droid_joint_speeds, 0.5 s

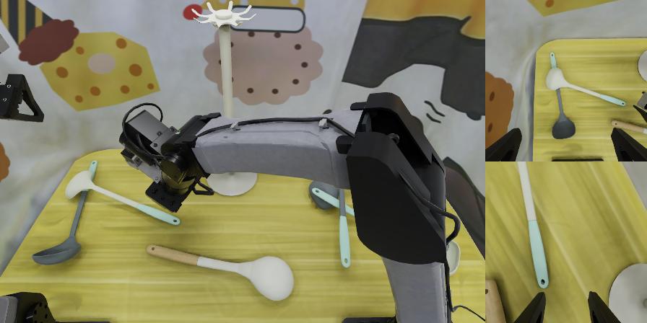R joints 61 119 97 -39 9 -4, 268 125 95, 35 32 -88, 85 -49 16, 44. L joints 12 77 98 -85 7 12, 276 350 302, 44 -2 -90, -2 -100 1, 92. Camera -55 -26 552, 67 -1 -75, -1 -100 0

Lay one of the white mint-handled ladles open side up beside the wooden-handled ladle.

[0.04, 0.23, 0.28, -0.09, -0.04, -0.05, 0.53, 0.00, 0.00, 0.00, 0.00, 0.00, 0.00, 0.00]
